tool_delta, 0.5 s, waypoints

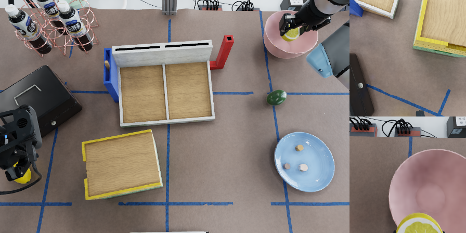R 403 618 517, 0 97 24, 100 0 0, 56. L -341 556 87, 0 100 0, 38 0 -93, 1. Camera 786, 2 95 33, 100 -2 0

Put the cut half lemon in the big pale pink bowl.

R525552612500500500461 L574564501501500522499
